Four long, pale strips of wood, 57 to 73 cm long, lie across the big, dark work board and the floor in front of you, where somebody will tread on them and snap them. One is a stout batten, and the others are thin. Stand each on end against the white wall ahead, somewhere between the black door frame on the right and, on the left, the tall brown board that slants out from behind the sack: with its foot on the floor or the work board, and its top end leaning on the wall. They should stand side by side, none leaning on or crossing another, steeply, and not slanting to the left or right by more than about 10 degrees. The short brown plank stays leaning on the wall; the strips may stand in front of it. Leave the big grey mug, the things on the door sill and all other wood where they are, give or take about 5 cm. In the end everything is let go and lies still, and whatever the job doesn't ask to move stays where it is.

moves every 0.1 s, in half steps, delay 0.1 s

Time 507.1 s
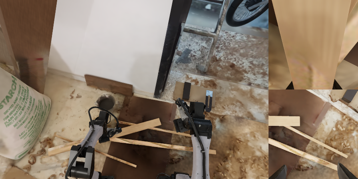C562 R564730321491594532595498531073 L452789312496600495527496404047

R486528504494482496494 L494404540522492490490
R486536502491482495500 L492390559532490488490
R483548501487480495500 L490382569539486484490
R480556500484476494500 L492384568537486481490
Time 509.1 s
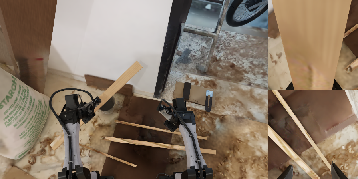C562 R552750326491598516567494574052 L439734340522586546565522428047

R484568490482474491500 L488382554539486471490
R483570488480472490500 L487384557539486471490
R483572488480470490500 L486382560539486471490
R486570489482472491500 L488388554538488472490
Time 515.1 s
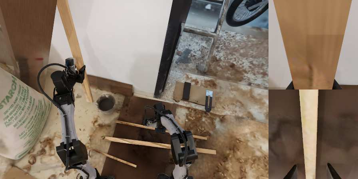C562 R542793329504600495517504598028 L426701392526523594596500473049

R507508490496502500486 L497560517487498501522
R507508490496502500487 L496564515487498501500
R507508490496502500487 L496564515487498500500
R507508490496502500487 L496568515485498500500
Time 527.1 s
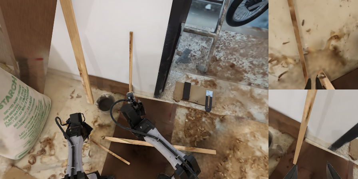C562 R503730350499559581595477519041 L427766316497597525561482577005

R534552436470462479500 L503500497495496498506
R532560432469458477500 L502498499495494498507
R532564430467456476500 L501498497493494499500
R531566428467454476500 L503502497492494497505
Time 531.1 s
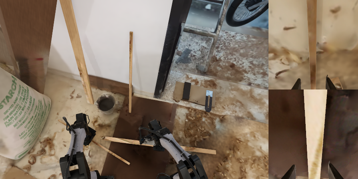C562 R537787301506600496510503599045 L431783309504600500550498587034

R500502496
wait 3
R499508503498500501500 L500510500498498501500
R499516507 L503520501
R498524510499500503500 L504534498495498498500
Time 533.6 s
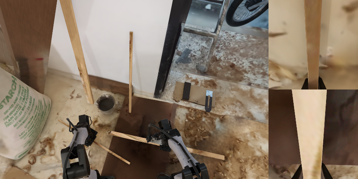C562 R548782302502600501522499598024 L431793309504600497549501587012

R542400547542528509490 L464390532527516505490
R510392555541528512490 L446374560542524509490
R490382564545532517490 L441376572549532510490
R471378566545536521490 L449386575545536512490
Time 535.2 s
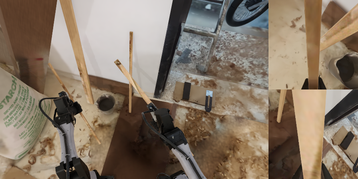C562 R532728335492573568581465547024 L413742352497577564589473536012

R475378565544548533490 L483402596542540520490
R475380565546548532490 L486404597542540520490
R474382563546548534490 L487406596542540520490
R477390559544546533490 L489414591541538521490
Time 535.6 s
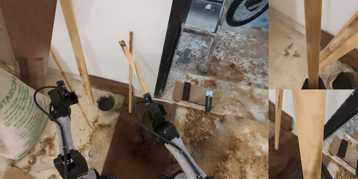C562 R524717346497559580591469526024 L409732368503562578596476515012

R480396556541544532490 L490422584540538519490
R493410541534538526490 L495436560532530516490
R491412542535538528490 L494442562532530516490
R488412545538538531490 L492442568536530516490
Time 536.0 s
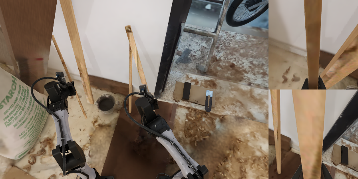C562 R518709355505548588597476508024 L407726381511549587598482498012

R490418535535532528490 L491448557532526516490
R496432530531530523490 L493464547526524512490
R500434529530528521490 L495464546526522512490
R498432529530528521490 L495460546526522514490
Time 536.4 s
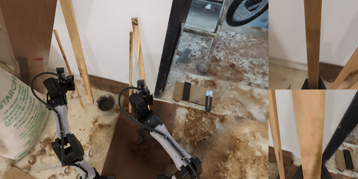C562 R514705362512538592599485494024 L406724391517538591598489486012

R500440524526524519490 L495464537521520512490
R503442512521518517490 L498464523518514509490
R509446509520516515490 L498464519515512508490
R509446509520514515490 L499466516515510508490
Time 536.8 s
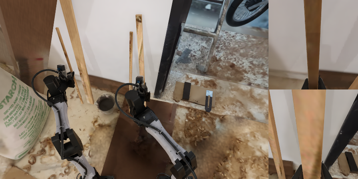C562 R513705367517534593598489486024 L406725397522533592598492479012

R508448512520514515490 L498470519515508508490
R508454512517512512490 L499474518512508508490
R510454513517512512490 L500476520510508507490
R513452514517512514490 L503472521512508508490
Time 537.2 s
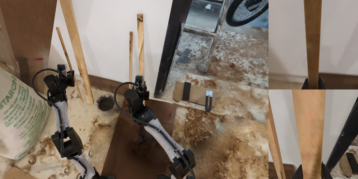C562 R512705369518531593598491484024 L405725399523530592597494478012

R512454512517512512490 L504470518512508508490
R510454508515510513490 L503468512510508508490
R511456506515510513490 L504466509510508507490
R512456503514510511490 L505466506510508507490
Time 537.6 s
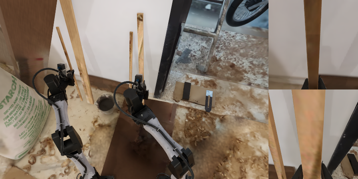C562 R511704370518530594598492483024 L405726401523530593597495478012

R514456502514510511490 L504468505510508507490
R514456502512510512490 L504468505510508507490
R514456502512510512490 L504468505510508507490
R513460500511508510490 L503472503507506506490
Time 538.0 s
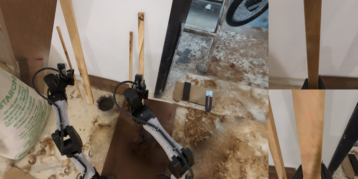C562 R511703371519529594598494482024 L405725401524528593597496476012

R513472499507506506490 L503482501503504503490
R510484498505504502490 L500494500
R506488499
R504494498 L500506500
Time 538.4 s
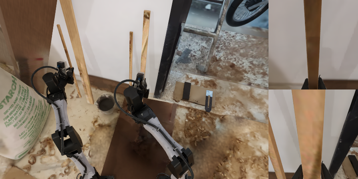C562 R512700371521526594598498479024 L406721402526526593596499474012

R503496497 L500506500
R501496497
R501496497
R501496497
R501496497
R501496497
R501498497
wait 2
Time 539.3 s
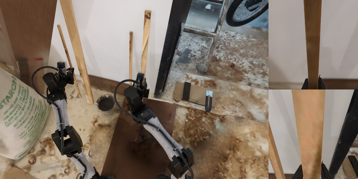C562 R513699371521525594598498479024 L406722402526526593596498474013

hold
hold
hold
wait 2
R500504500
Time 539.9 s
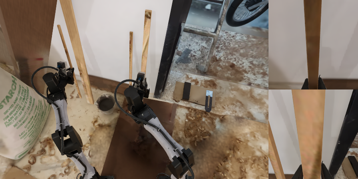C562 R513698371521525595598499479024 L406722402526526593596498474013

R498506501
R498506501
R500512504 L499504503
R502518508496500502490 L501508506
R503524512 L502514508496500502490
R502528514 L501520513
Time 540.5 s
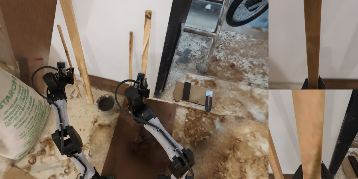C562 R513699371521525594598498478024 L405722402525527593597498474013

R498530514 L501518513
R495526513496498502490 L503514512497500503490
R493520510496498502528 L505504511499502503527
R493520508496498502528 L506498508502502504527
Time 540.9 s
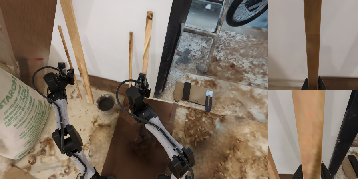C562 R515701373521526594598499478027 L405725403525530592597497475016

R493518508496498502521 L505498506502502504519
R493518508 L505502506
R493518508 L505502506
R492518506 L505502506
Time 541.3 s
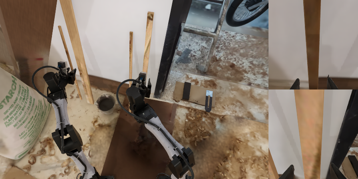C562 R515702373521526594598499479051 L405724403525529592597498475038

R489514490 L501502488
R486510474 L495498471
R483506459 L491494456
R484494450 L493484446
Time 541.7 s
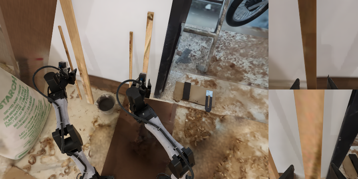C562 R514704372521528594598499479051 L406727403525531592597498474038

R485482449 L488456441507502501500
R492482455 L487442444510502502500
R497490466 L494448454510502502500
R495496471 L498460461507502501500
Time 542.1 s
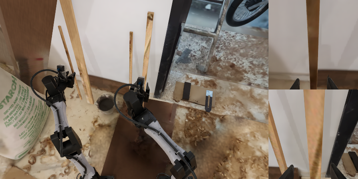C562 R512701366519527594598500480051 L404727397525532592597497475038

R496498473 L498470463
R494496472 L498472461
R495494469 L495468460
R495492469 L497462460505502502500
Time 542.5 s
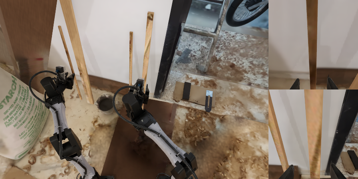C562 R511701363520527594598500480051 L403726395525532592597497475038

R496494473 L498462463507502501500
R497496479 L500468467505502502500
R498498486 L501474473
R499500487 L500476476
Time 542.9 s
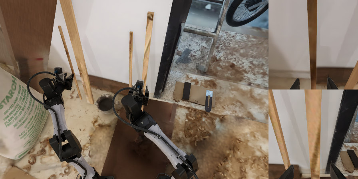C562 R511700361520527594598500479051 L403724393525531592597498475038

R499500487 L502476475
R498498490 L500476476
R499498494 L500476480
L501482488
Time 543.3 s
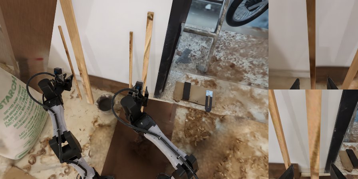C562 R510700360521527594598499479051 L402723391525530592597498474038

L502496495
L502504499
L500508500
hold
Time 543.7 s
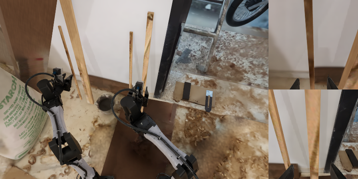C562 R511700360521527594598499478051 L403721390526529592596498474038

hold
hold
hold
hold
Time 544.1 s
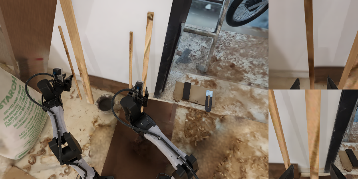C562 R511700360521527594598499478051 L403721390526530592596498474038

hold
hold
hold
hold
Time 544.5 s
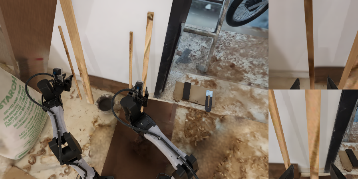C562 R511700360521527594598499478051 L403721390526529592596498474038

hold
hold
hold
hold
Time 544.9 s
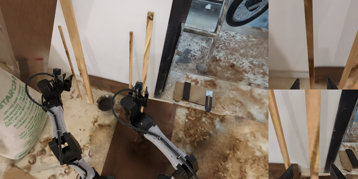C562 R511700360521527594598499478051 L403721390526529592596498474038

hold
hold
hold
hold
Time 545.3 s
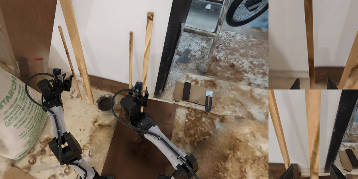C562 R511700360521527594598499478051 L403721390526529592596498474038

done
